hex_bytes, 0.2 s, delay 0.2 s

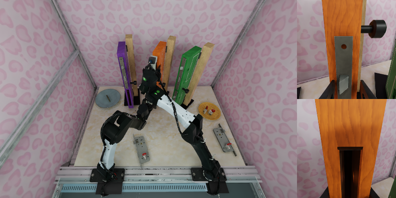R 46 453 618, 36 -8 93, 93 0 -37, 40. L 40 684 587, 39 -14 91, 92 -1 -40, 35. Camera 883, 0 78 63, 100 0 0

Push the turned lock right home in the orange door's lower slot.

800800800800800800FFF7C27ED77F81E7737F0F1E
